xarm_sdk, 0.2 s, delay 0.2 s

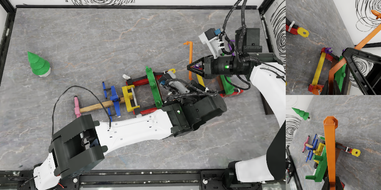R 354 -169 172, 26 78 -56, 50 -61 -62, 7. L 302 -173 154, 84 -23 -49, 33 -51 80, 6. Camera -7 5 853, 36 -2 -93, -1 -100 2
right.set_servo_cartesian([354.0, -169.1, 172.4, -132.3, -33.7, 8.2])
right.set_gripper_position(63)
left.set_servo_cartesian([301.7, -173.1, 154.2, 121.8, -20.4, 62.6])
left.set_gripper_position(56)

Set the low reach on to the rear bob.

right.set_servo_cartesian([354.4, -169.3, 172.6, -132.8, -33.9, 8.6])
right.set_gripper_position(0)
left.set_servo_cartesian([302.0, -173.2, 154.4, 121.8, -20.4, 62.6])
left.set_gripper_position(175)
